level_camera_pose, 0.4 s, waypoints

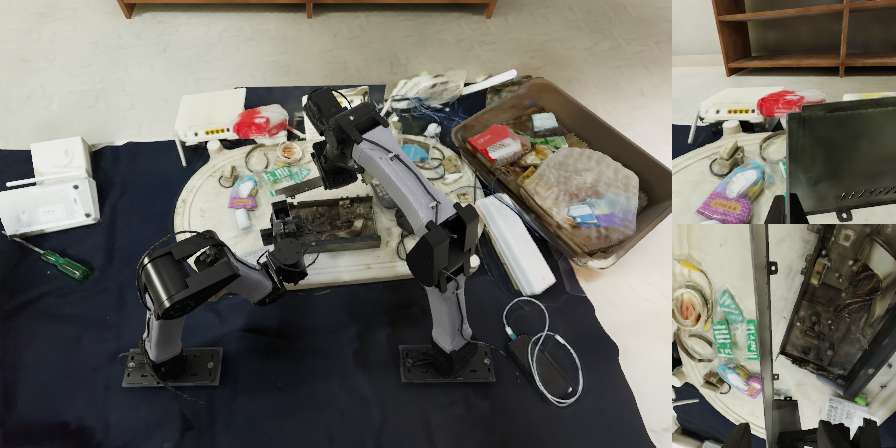R -13 706 491, -19 95 26, 37 31 -88, 40. L -136 776 460, -28 -2 96, 96 5 28, 3. Camera 916, 1 89 46, 100 -1 0
R497677373481595526537531412040 L466694365472498596596505528003

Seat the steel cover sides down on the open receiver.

R494680375479593530536536414040 L466694365472498596596505528000
